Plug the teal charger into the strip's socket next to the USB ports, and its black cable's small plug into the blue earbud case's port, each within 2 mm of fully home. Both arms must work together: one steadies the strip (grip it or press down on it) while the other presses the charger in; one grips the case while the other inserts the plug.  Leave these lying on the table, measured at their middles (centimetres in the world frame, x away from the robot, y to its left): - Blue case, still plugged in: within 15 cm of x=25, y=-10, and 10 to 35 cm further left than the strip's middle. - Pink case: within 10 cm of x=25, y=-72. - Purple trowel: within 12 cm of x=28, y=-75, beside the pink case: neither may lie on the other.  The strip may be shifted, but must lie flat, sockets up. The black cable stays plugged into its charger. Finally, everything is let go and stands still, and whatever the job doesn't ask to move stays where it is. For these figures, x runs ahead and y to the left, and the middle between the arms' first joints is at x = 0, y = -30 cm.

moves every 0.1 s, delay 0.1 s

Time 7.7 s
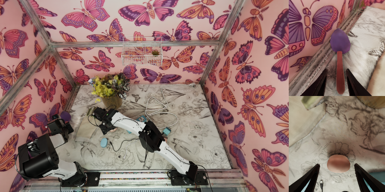C551 R441718352485596526583498556083 L359717355459566563584500554047

R498506504502498503500 L500506509503499502500
R497500505502498504500 L500504508504499503500
R497497505502498504500 L502503507503500502500
R498499505502499504500 L501504506503500502500
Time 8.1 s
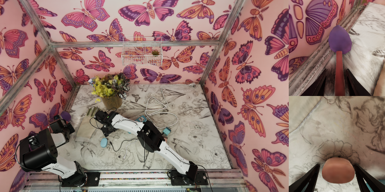C551 R441722352485595526582497558083 L359720357459566563584500554047

R501501503501499503500 L502505505
R503503502 L502505504
R503502501 L503503503
R504502500 L503500501
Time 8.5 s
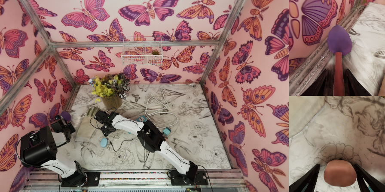C551 R440722353482594527581499559083 L359722358459565564584499554047

R505502500 L503500500
R505502500 L503501500
R505502500 L504501499
R505502499 L504501499
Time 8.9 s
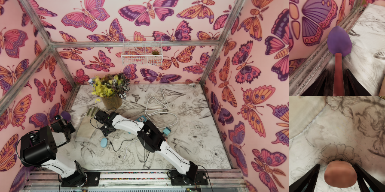C551 R439722353481594527581499559083 L359721359459564565584499554047

R506502500 L504501499
R506502500 L504501499
R506502500 L504501499
R505502499 L504502499
R505502499 L503502499
R505502499 L502502498
R505502499 L501502497
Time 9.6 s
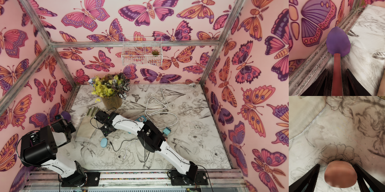C551 R439722353481594528581499559083 L359721359458563565584499554047

R505502498 L501503497
R505502498 L502503497
R504502499 L502503497
R504501499 L502503497
